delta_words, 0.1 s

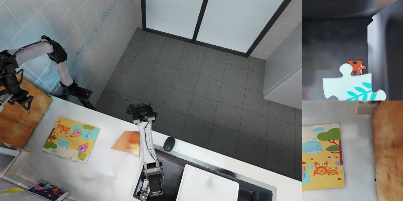R -669 823 365, -15 88 -44, -94 2 35, 92. L -6 1076 18, -9 97 -22, -92 0 39, 42. Camera 1323, 0 90 43, 100 0 0

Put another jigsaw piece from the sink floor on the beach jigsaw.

R right 0 L left 80 down 3 near 11 cw 12 close 5
